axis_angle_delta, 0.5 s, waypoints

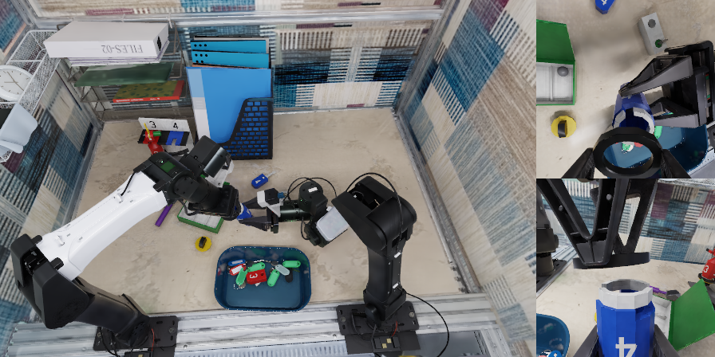R 253 24 137, 0 100 0, 99 0 12, 40. L 237 59 200, 19 -35 -92, -31 -91 28, 53. Camera -148 -19 889, 56 -3 -83, -6 -100 0

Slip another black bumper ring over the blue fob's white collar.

right position: 0.0 0.0 0.0; gripper: 0.0
left position: 0.4 -0.6 0.2; rotation: -0.87 -0.02 0.49 2.8; gripper: 1.3
